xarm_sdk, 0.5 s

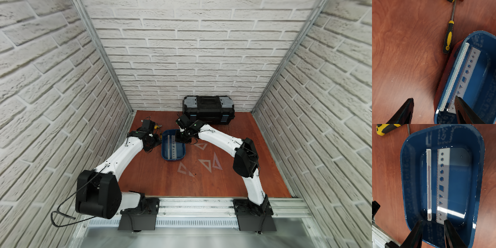R 350 113 131, 20 45 -87, 10 -89 -44, 26. L 325 265 128, 39 -1 -92, 46 -87 20, 56. Camera -48 65 799, 63 0 -78, 0 -100 1
right.set_servo_cartesian([350.3, 112.5, 131.4, -153.0, -13.0, 0.0])
right.set_gripper_position(248)
left.set_servo_cartesian([324.8, 264.6, 128.1, 167.6, -19.3, 31.9])
left.set_gripper_position(535)

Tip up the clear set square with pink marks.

right.set_servo_cartesian([331.3, 37.4, 111.3, -161.1, -10.9, 1.1])
right.set_gripper_position(249)
left.set_servo_cartesian([292.3, 190.6, 132.2, 153.8, -14.2, 34.0])
left.set_gripper_position(534)
